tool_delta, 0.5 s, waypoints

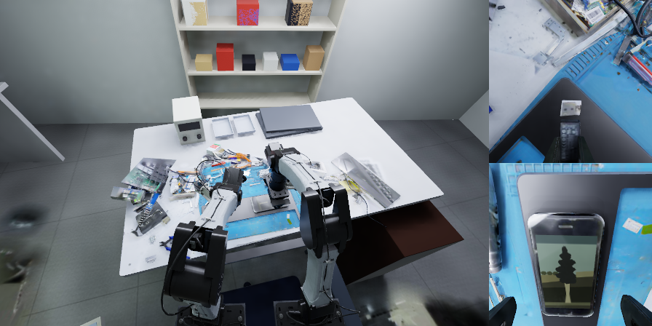R 126 739 430, -1 100 3, 21 3 -98, 91. L -104 738 381, -40 86 31, 56 -3 83, 16. Camera 806, 1 78 63, 100 -2 0

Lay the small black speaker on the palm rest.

R556525420517500499501 L473502532504501499484
